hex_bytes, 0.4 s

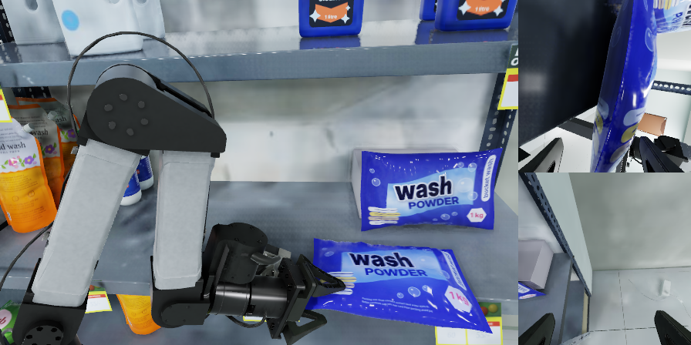R 655 122 433, 12 54 83, 99 1 -15, 92. L 85 426 387, 90 38 21, 37 -92 9, 70. Camera 440, -2 45 89, 100 6 0

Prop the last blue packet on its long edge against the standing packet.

80080080080080080000088980282D8057DA80E3EF
